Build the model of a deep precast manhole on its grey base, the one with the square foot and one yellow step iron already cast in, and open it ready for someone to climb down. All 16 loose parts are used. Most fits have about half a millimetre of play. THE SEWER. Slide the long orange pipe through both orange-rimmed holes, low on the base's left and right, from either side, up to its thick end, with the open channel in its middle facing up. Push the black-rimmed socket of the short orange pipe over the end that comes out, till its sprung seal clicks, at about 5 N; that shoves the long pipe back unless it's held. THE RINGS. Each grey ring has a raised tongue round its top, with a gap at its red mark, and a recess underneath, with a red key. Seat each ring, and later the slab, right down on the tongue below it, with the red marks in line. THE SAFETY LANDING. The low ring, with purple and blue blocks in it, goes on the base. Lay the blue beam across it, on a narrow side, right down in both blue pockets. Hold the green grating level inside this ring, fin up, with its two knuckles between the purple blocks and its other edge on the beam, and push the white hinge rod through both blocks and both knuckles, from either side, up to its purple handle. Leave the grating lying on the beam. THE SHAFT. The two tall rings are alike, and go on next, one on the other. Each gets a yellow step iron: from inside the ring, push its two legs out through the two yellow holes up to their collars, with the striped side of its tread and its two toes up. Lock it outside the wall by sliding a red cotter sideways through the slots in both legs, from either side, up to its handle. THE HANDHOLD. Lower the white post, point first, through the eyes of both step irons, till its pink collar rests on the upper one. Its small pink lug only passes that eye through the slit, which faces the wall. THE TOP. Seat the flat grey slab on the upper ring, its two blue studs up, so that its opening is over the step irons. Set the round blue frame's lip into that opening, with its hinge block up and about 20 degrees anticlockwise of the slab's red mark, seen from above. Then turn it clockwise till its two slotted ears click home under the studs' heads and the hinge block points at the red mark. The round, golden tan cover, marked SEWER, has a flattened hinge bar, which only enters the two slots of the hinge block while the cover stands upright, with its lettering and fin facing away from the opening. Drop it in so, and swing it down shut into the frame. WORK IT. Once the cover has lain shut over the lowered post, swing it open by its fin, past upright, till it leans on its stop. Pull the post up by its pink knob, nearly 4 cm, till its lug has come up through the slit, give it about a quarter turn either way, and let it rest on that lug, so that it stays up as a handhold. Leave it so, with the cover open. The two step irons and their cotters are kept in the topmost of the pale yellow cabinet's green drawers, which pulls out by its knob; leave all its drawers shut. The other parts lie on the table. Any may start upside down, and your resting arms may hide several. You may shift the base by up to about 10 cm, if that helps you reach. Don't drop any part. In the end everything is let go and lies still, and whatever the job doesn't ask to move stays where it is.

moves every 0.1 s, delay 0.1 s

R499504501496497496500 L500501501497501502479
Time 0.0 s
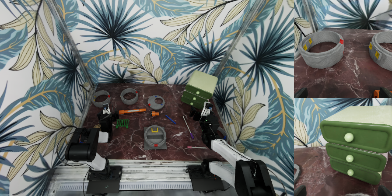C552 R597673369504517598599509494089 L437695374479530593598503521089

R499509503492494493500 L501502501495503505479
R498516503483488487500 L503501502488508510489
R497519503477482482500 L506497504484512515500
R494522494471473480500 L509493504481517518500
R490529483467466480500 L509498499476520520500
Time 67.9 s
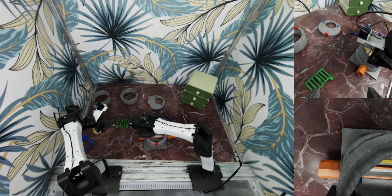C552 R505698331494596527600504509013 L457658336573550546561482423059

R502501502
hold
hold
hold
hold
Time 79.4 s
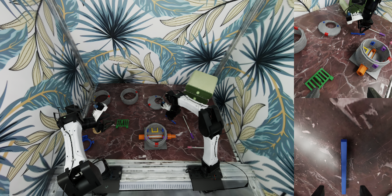C552 R556711368499600500572501569043 L457658336573550546561482423059

R499518503
R499517502
R499515502
R500513502
R500513501
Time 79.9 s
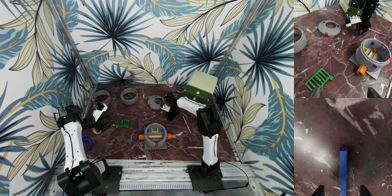C552 R556716369499600501572501570043 L457658336573550546561482423059

R500513501
R500511500
R500509500
R500507500
R500506500
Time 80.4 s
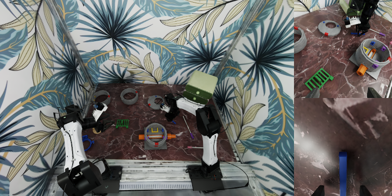C552 R555718369498600501572500570043 L457658336573550546561482423059

R501506499
R501506499
R501505499
R500503499
R500501500
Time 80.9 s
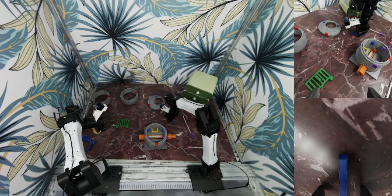C552 R556719369499600500572501570043 L457658336573550546561482423059

hold
hold
R500500500500500500460
R500500500500500500460
R500500500500500500478
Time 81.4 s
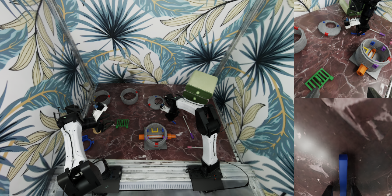C552 R556719369499600500572501570015 L457658336573550546561482423060

R500500500500500500493
R500500500500500500493
R500500500500500500493
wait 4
R498492500 L500508502494499502483
R496484500500498500493 L500516504488499503483
R488467497500494500493 L500535509476495508491
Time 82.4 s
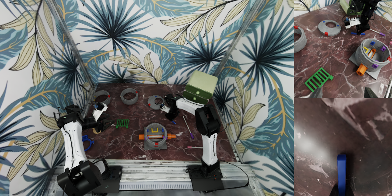C552 R556719368499600500572501570007 L457659336573551545562480424048

R480451495501489500493 L498549514467491513500
R467438487502482500493 L496559520462484520500
R458430477501475500493 L491565524461477525500
R454428463501469500493 L489563530466470530500
R454428454501465499493 L487560534472465534500
